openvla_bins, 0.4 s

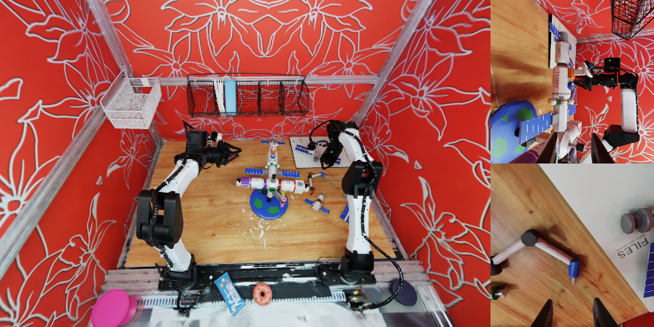R 408 8 1008, -1 63 78, 59 -62 51, 38. L -34 -45 836, 84 -10 53, 38 -60 -71, 31. Camera 863, 1 -64 -77

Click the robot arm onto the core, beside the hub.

128 129 129 128 128 128 106 159 131 99 140 89 162 83
